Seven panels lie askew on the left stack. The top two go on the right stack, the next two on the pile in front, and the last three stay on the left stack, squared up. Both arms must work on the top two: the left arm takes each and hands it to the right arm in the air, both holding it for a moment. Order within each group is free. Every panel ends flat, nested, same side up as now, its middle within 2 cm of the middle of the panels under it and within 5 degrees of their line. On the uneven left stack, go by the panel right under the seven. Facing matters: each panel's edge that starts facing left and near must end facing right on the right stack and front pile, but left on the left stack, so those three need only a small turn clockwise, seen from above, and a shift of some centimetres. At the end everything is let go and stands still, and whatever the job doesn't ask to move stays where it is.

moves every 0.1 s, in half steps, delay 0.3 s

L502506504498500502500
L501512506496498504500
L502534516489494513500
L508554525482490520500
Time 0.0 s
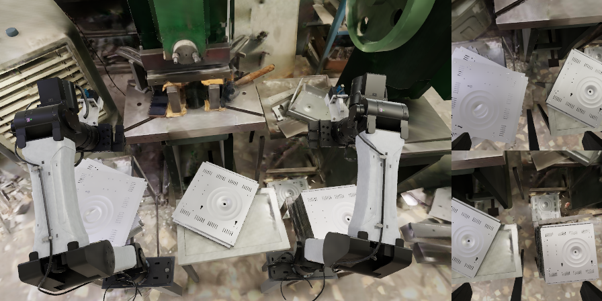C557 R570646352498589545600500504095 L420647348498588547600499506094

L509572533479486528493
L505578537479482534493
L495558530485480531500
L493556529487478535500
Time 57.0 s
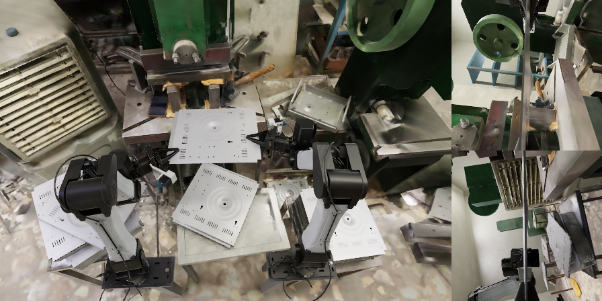C557 R520685381405512530507598483002 L463685370586501552506599488002

R501498494 L500496502
R501498494 L500496502
R501498494 L500496502
R501498494 L500496502
R500502496 L500496502
R500504496 L500496502506498503498
R500506498 L500496502
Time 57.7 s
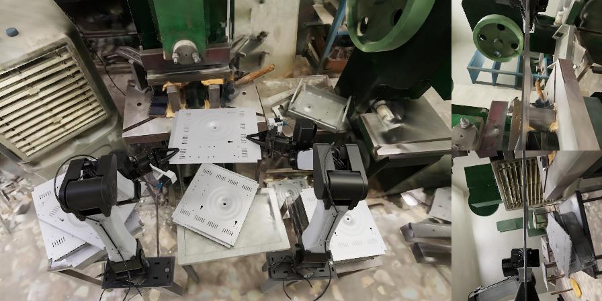C557 R520684381405512530507598483002 L463685370586501552507599487002

R500504498 L500496502
R500504498 L500496502
R500506498 L500496502
R500506498 L500496502
R500506498 L498496502
R500506498 L498498504
R500506498 L498498504
R500504498 L498498502
R500506498 L498498502
R500506498 L498498502
R500506498 L500496502
R500506498
R500506498 L498498502
R500506498 L498498504
R500506498 L498496504
R500506498 L500498502
R500506498 L498498502
R500506498 L498498502
R500506498 L498496504
R500504498 L498496502
R500504498 L498496504
R500504498 L498496504
R500504500 L500496502
R500504500 L500496502
R501484506514498499499 L505512490490504497540
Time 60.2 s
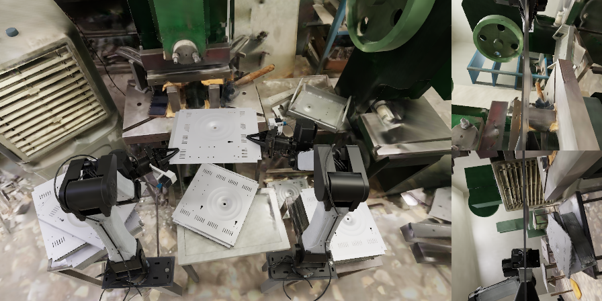C557 R520684380406512531507598484002 L463685369586501551507599487002

R503462512530498497499 L512526479475510492540
R505440514549496497499 L513544471457512486528
R504410518566492498499 L515566463437514482500
R515406511566492498499 L501566470438508480500
R528404505564490498499 L486562475442504480500
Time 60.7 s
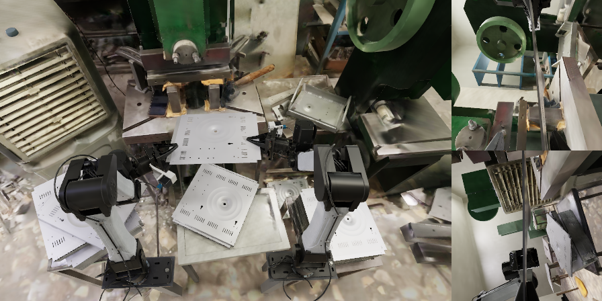C557 R520686380406514531507597477002 L463683370586499552505600493041

R551412493561498494499 L465554483448494481500
R574422483555506491499 L451554487450488481500
R589438476549518489499 L459560490450482481500
R591452476545524488499 L471562491448480481500
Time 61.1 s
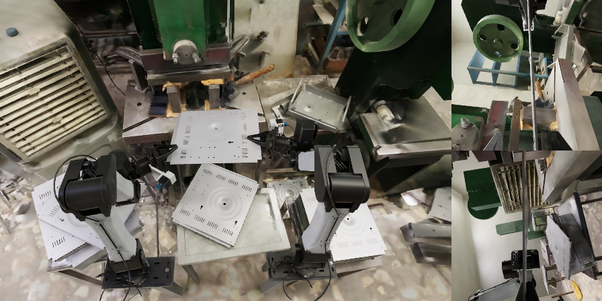C557 R523683380406513533508599485002 L460685370584501554507599488042

R572458483543520488499 L485562491448482481500
R573460489542524484499 L491564493447476483506
R579454493546526482499 L497566494447472483506
R585452492546528480499 L499568494449470485500
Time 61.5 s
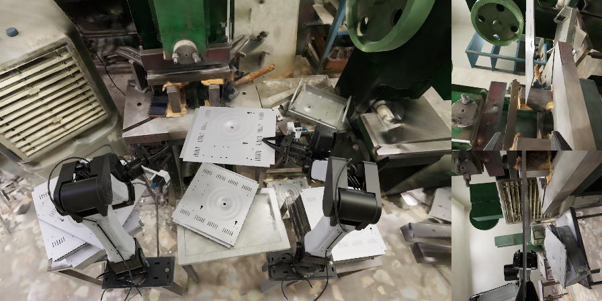C557 R536683375413514547508599486002 L453688371578503563510598484042

R589454492546528478499 L501572494449470485500
R591454492546526476499 L499574494449470485500
R593454491547526474499 L497576494449468485500
R571450497544516476499 L499570490451476485500
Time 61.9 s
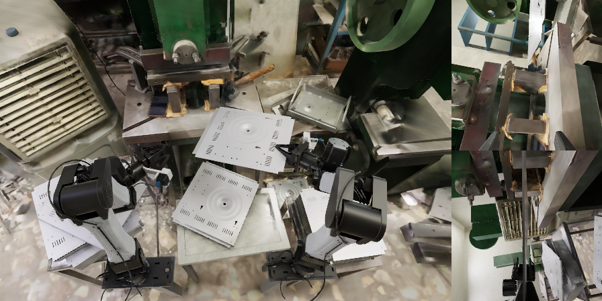C557 R548685371423517562509598484002 L451691373566508574512597479047

R569452496543514474499 L499572488453476486506
R573454493543514472499 L497574486453474486506
R584458486541518470499 L500580484451472487500
R571456489541514470499 L500576482453476486500
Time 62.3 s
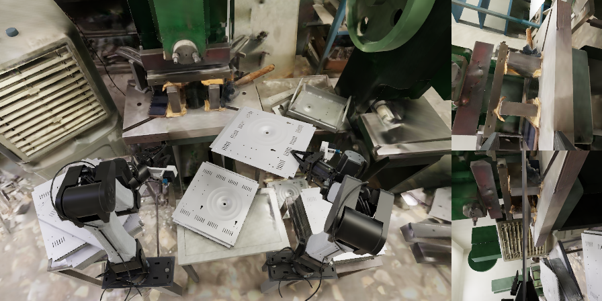C557 R559687368433518572509598484002 L450693375556513582514596475049

R567460488539512470499 L498574484455474488500
R568468484535512467499 L498578482453472488500
R580476479533514467499 L500584480453470488500
R570470486533510467499 L498580478455474488500
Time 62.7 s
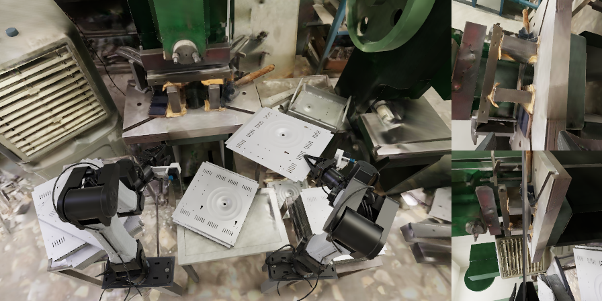C557 R571690364446519582509598483002 L448697377543519588517594472053

R564480484529508467499 L494582477457472490507
R562492482525506468499 L492582477457470490507
R571502476523510468499 L496580478457468492500
R562494482523506470499 L496576476461474490500
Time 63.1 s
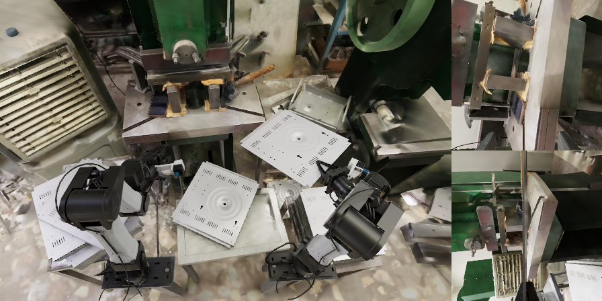C557 R581692361458520588511598483002 L448700378533525591519593468054

R556496479523504468499 L492574477461472490500
R558498479521504466499 L490574479463468492500
R567508472519508466499 L494574479463466492500
R556500479519504468499 L496566482467472493500
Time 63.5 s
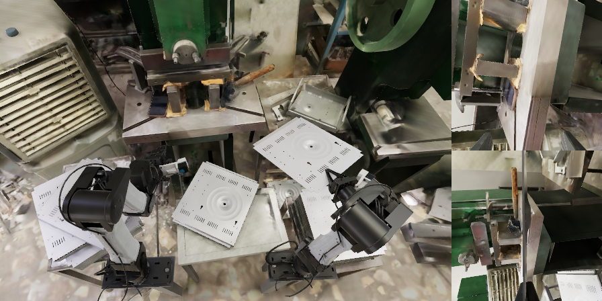C557 R591699356469524592511597479002 L447704378519532593522591465059

R554502477519504466499 L490564481467470493506
R557506473517504465499 L488566479466466495506
R567514466515508465499 L490568477466464495500
R559502475517504465499 L490566475468470495500
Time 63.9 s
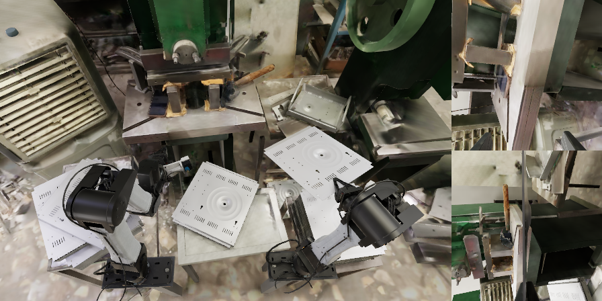C557 R598706351479527594511596475002 L446707378506537593525589463062

R559502475517504465499 L484568474468468495500
R565504472517504463499 L483570470468466497500
R576510463517506463499 L489572471468464497500
R569498472520502462499 L489574469468468497500
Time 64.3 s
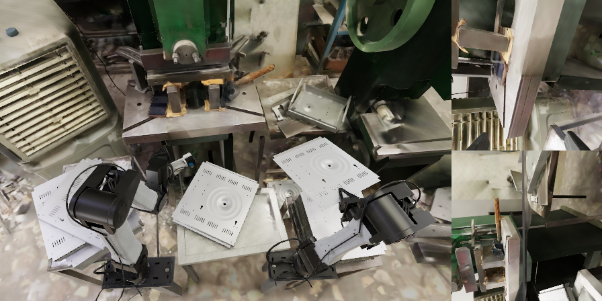C557 R604713345488530594509595471002 L446708379494540591528588463065

R561498470520502462499 L483576466468466499506
R556502463521502466499 L479574464468464499506
R559512453521504468499 L479570464470462501500
R556500463523502468499 L481568464472468501500
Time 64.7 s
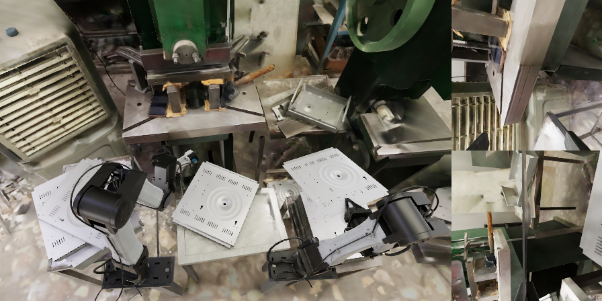C557 R612721337498533594509594467002 L445710379480544588532588464067

R548496462527500468499 L477566462474466502500
R542498458529502471499 L476566460474462504500
R543506448531504473499 L478564460476460504500
R536494463529502473499 L482560460476466502500
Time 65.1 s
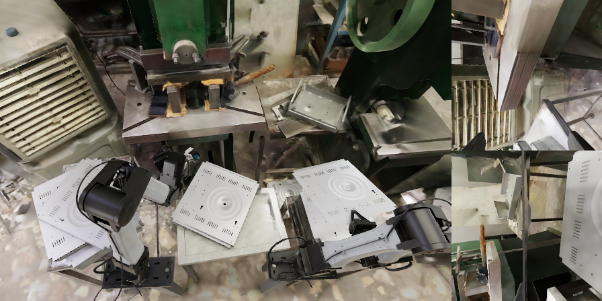C557 R619729329508535593507593465002 L444712379467546583536587466070

R529494467531500473499 L472564451475460506500
R523498466533500473499 L467566447475450508500
R519508468534498477499 L465570441475442512500
R517510467532500479499 L458570430473438514500
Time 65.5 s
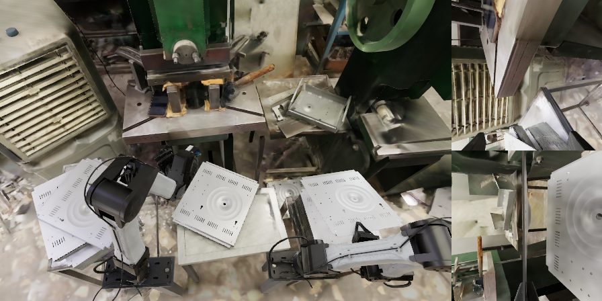C557 R624735321515534593504594465002 L443713378456547577539587470070

R510496483530498479499 L450570415472436517500
R503484492532496479499 L443568406472434519500
R500472500532498481499 L441562400472436521500
R502466502532498483499 L439554396472436523500
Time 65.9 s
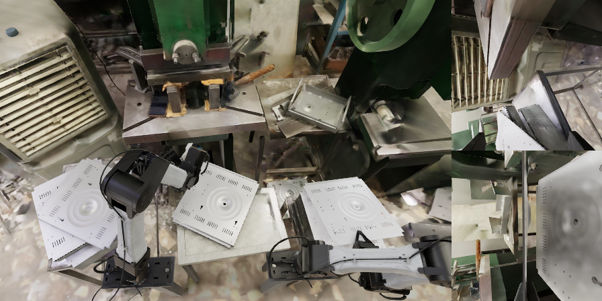C557 R626744315518531593504594467002 L442719378437548561545586478070

R508460503530500481499 L440544394473436526500
R510458503530500481499 L440538390473434528500
R512458501530502481499 L440532388473436530500
R512460501530502481499 L444522388471440529500
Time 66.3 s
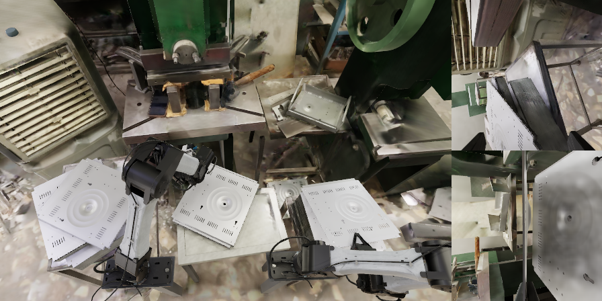C557 R625746315516531594504595468002 L439726374423549541548587486070

R514460501528502481499 L450510395471450527500
R514460501528502481499 L453500401471454525500
R514460501528502483499 L458494408471458525500
R516460500528502481499 L464494412471462525500
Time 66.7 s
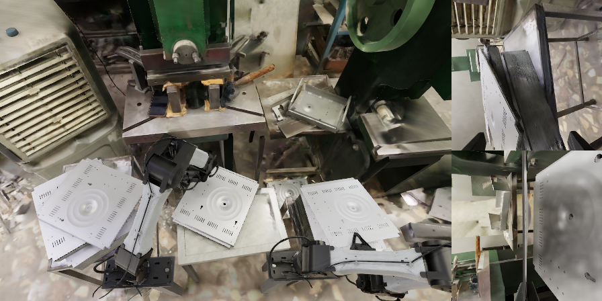C557 R624746315515530594504595469002 L435734367412545518545589497070

R516460500528502481499 L466492416470466523500
R514460501528502481499 L468488417470468525500
R516460501528502481499 L467484419470468525500
R516460500528502481499 L471482423470470525500
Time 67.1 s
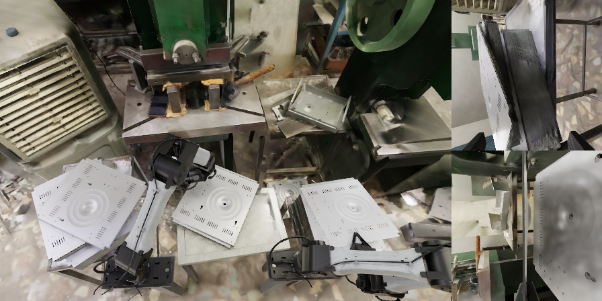C557 R624746315515530594504595469002 L434736364409542506542591503070

R516460500528504481499 L471480425470474523500
R516460500528504481499 L474476429470478523500
R516460500528504481499 L476472435470482521500
R516460501528502483499 L478472438468484521500
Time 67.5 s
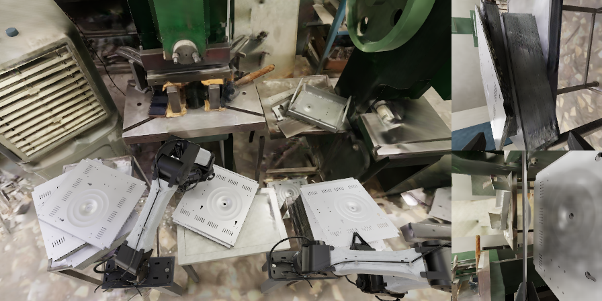C557 R624746315515530594504595469002 L432738360408539497539592507070

R516460501528502483499 L478472440468486519500
R516460501528502483499 L477474442468486519500
R514460501530502483499 L477474442468486519500
R516460501528502483499 L477474442468488519500
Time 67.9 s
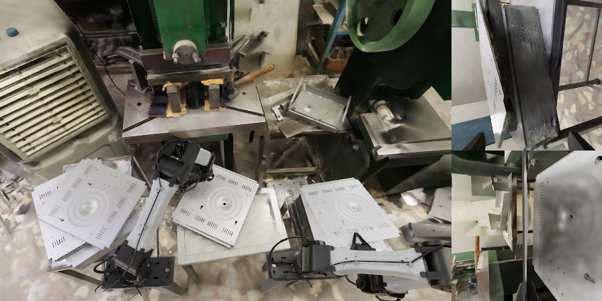C557 R624746315516530594505595469002 L432738359408538494537592508070

R514460501530502483499 L477474442468488519500
R512460501530502485499 L477474442468488517500
R514460501530502483499 L477474442468488517500
R514460501528502483499 L477474442468488517500
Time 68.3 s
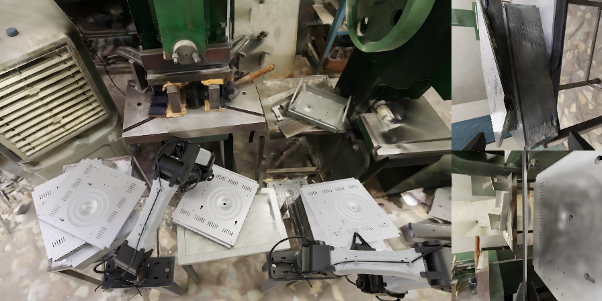C557 R624746315516530594505595469002 L432738359408538494537592508070

R514460501528502483499 L479474442468488517500
R514460501528502483499 L479474442468488519500
R514460501528502483499 L479474446468490517500
R514460501528502483499 L481472450470492517500
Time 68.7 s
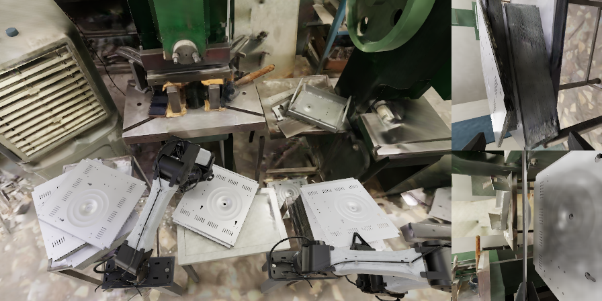C557 R624746315515530594504595469002 L432738359408538493537592508070

R514460501528502483499 L480470454470492517500
R516460501528502481499 L480470454470492517500
R516460501528502481499 L480470454470492517500
R516460501528502481499 L482470454472492515500
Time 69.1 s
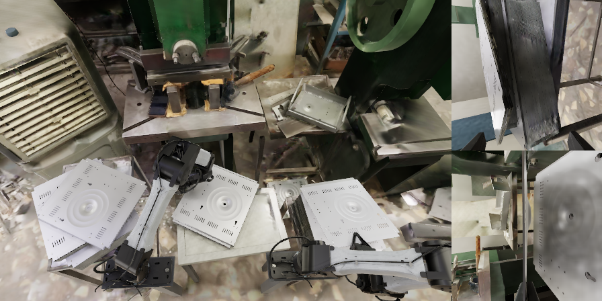C557 R624746315515530594504595469002 L432739358408537492536593508070

R516460501528502481499 L482470454472492515500
R516460501528502481499 L484470458472494515500
R514462501528502483499 L484470460472494515500
R512464501525502486499 L484470460472496515500
R506466503521500490499 L486470460472496515500
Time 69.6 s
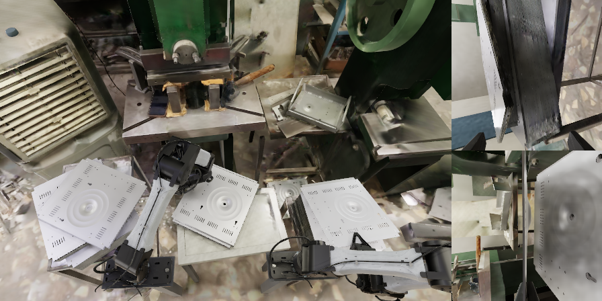C557 R624745315516528595506595470002 L431739357407537490536593508070

R504468504519500492499 L485468462473496514500
R502470504519500494499 L485468462473496514500
R502470504518500496499 L485468462473496514500
R502470504518500496499 L485468462473496514500
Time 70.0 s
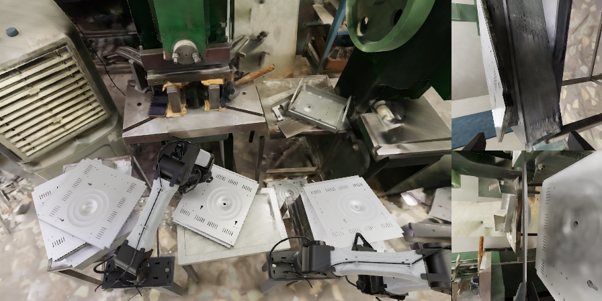C557 R626745315518525595509596473002 L431739357407536490535593508070

R500476502518502498499 L477470462473496514500
R498480498518502500499 L471470463473496514500
R495490489518504506499 L451474467475498512500
R491500485517506510499 L434476474477500510500
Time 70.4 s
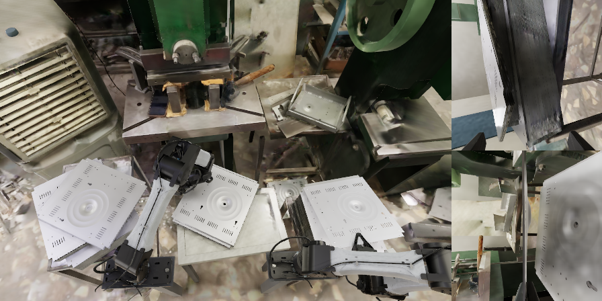C557 R626745315517525595510596473002 L431738356407535489535594506070

R487504485517506512499 L418476478477502510500
R483508488515506513499 L412474492483506506500
R484500495513504511499 L435470506489510505500
R488500499511502507499 L446468515492512503500
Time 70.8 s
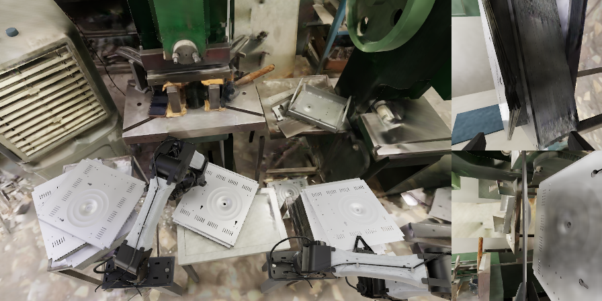C557 R626747312519525595508596473002 L423739350407531483532595500070

R492504499510500505499 L450470519494514503500
R490514499504500504499 L458474514492512503482
R488518501499500506499 L467474511492510503482
R488524499486500503514 L481482512494508503482
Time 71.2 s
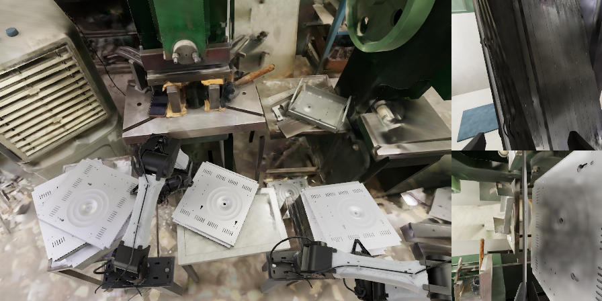C557 R625750310519524595505597475002 L411740348407530481531595496070

R490532497476498500514 L491488509494508503492
R495546493460498496520 L498500502494502499495
R505554486448498493509 L501516492496498496500
R514552477445498491518 L510520483496496496500
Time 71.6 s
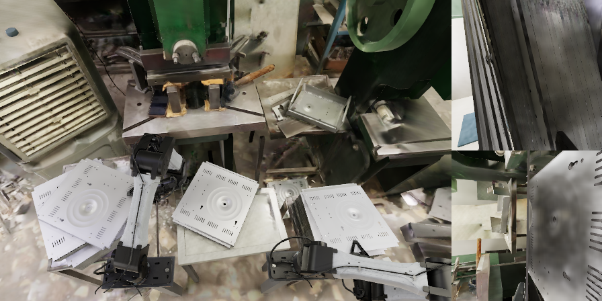C557 R624753310519527594504596472015 L407741348406531483532595495046

R525546472443498487514 L517526473499494494500
R530536461453500488508 L530522459500494496500
R529526452463500488500 L539518445502494496500
R526518442474500494500 L553516431500492496500
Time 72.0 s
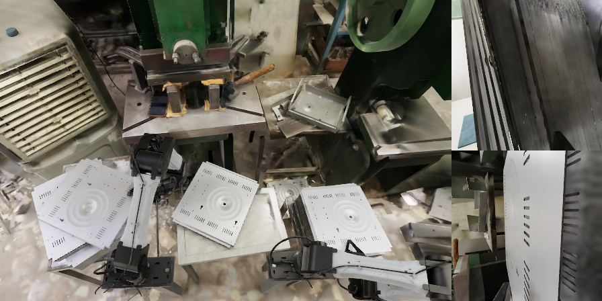C557 R622760309518545587505588453037 L407741348406530483532595495046

R522510436480500494500 L559514423500490496500
R516496441484496495500 L557512425502486496500
R506484454487490493500 L553510425502484496500
R500468484489482487500 L541504431498484498500
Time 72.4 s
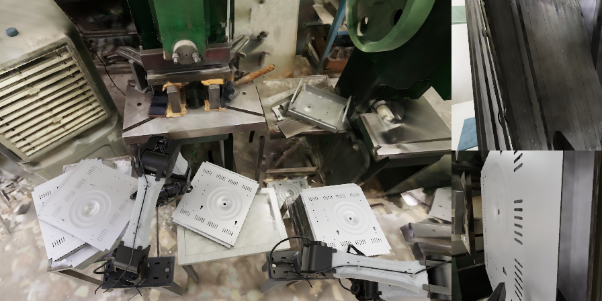C557 R625763302521554581506582443037 L413741343405529488529596496045

R495460506492478483500 L528500440496484498500
R493470509493482487500 L517500451494484499500
R493472515495484486500 L506480462490488503500
R492472525497484486500 L501460470483492506500
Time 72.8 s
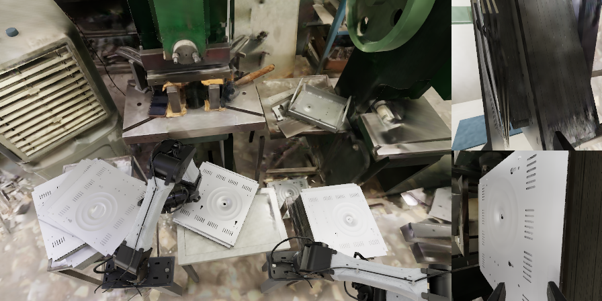C557 R627760297522555580514580441037 L420742338405529490529596500045

R494474524497486486500 L499454472481494506500
R502478516497490488500 L498450478481496506500
R509486507495492487500 L499446488485500507500
R512488503495494489500 L501442494487502507500
